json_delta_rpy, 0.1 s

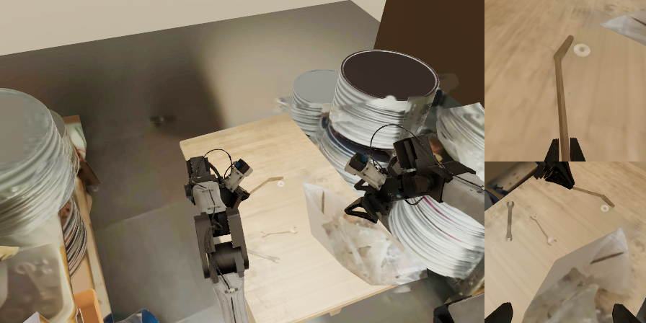R 335 -161 179, 52 47 -71, 67 -74 1, 84. L 568 38 14, 20 -81 -55, -96 -28 7, 11. Camera -154 320 933, 66 -25 -71, -35 -94 1

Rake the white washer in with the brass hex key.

{"right": {"position": {"x": -0.3, "y": 0.0, "z": -0.2}}, "left": {"position": {"x": -9.7, "y": -2.6, "z": -0.5}, "rotation": {"roll": 0.2, "pitch": 0.2, "yaw": -2.2}, "grip": 0.10}}
